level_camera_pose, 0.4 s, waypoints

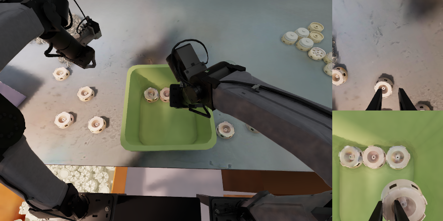R 51 466 268, -10 91 41, 100 9 3, 18. L -279 439 404, 5 95 31, 88 10 -46, 26. Camera 578, -1 90 43, 100 1 0
R513617317490591541600509503018 L430610351505595531588510454026

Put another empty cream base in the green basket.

R512633317498596527600501504003 L398620363497595532600504497030
